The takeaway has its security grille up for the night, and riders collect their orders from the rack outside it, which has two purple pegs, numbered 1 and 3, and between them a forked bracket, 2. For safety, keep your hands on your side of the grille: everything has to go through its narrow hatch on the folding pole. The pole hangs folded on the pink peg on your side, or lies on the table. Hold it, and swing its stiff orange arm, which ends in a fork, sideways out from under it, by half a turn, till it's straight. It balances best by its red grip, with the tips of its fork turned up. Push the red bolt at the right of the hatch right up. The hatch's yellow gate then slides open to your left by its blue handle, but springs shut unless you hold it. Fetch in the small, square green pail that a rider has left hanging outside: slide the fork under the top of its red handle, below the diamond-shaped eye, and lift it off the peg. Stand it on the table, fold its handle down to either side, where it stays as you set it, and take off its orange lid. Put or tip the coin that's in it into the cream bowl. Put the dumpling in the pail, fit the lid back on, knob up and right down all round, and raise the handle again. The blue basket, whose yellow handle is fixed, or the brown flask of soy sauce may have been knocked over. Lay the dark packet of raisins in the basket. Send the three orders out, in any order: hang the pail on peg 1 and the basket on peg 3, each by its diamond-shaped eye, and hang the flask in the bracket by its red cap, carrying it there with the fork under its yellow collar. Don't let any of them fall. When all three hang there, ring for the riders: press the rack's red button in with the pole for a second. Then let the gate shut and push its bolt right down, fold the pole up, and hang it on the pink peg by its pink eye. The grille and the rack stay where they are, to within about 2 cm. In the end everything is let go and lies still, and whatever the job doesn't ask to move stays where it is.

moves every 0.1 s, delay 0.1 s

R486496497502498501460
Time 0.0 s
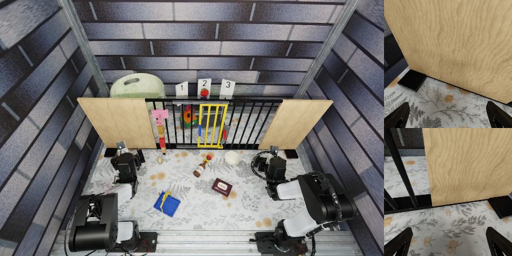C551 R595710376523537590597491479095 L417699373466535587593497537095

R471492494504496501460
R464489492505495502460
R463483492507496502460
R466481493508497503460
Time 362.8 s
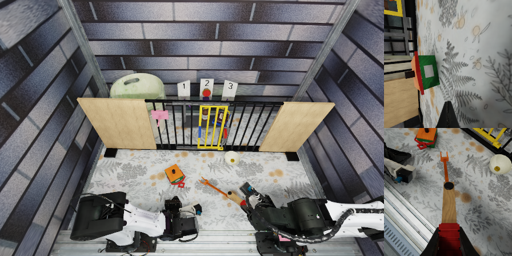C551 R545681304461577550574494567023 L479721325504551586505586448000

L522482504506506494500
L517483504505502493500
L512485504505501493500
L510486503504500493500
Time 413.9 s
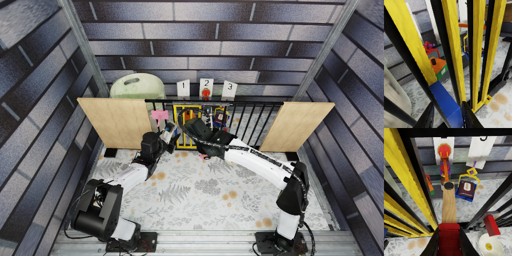C551 R512659382510546588599498490023 L479676387551521583582518445035

L495494503502497500500
L495494503502497500500
L495494503502497500500
L495494503502497500500
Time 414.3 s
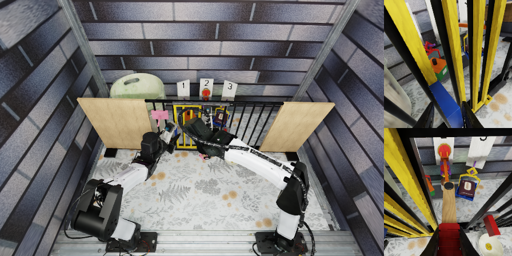C551 R512659382510546588599498490023 L479676387551521583582518445035

L494494503502497500500
L495494503502497500500
L495494503502497500500
L495494503502497500500
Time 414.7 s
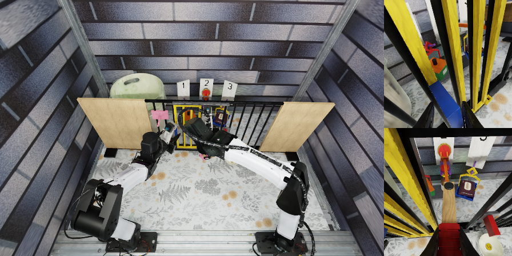C551 R512659382510546588599498490023 L479676387551521583582518445035

L495494503502497500500
L495494503502497500500
R501500501 L495494503502497500500
R502500501 L495494503502497500500
R503500501 L495494503502497500500
R504500501501499501490 L495494503502497500500
R506500501 L495494503502497500500
R507500500 L495494503502497500500
R508499498500499500490 L495494503502497500500
R510498496 L495494503502497500500
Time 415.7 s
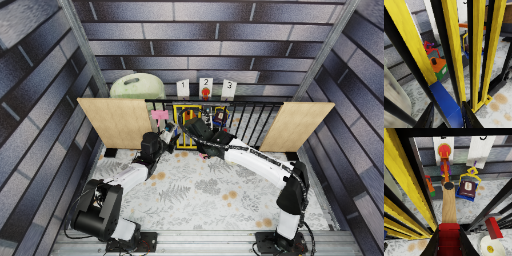C551 R512659383509545589600498490023 L479676387551521583582518445035

R511498496499498500490 L495494503502497500500
R511498495 L495494503502497500500
R512498496499497500490 L495494503502497500500
R511498496 L495494503502497500500
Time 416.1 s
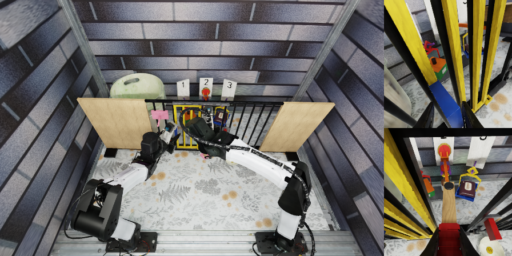C551 R513659383509545589600498491023 L479676387551521583582518445035

R510499496 L495494503502497500500
R508499496 L495494503502497500500
R507499495 L494494503502497500500
R507499495 L495494503502497500500
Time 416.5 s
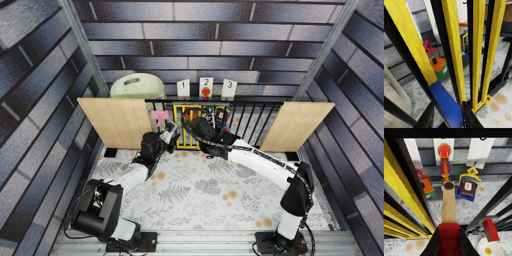C551 R514659383508545589600498493023 L479676387551521583582518445035

R507499495 L495494503502497500500
R507499495 L495494503502497500500
R507499495 L495494503502497500500
R507499495 L495494503502497500500
R507499493 L495494503502497500500
R508499491 L495494503502497500500
R509498489 L495494503502497500500
R509498488499498501490 L495494503502497500500
R508498487 L495494503502497500500
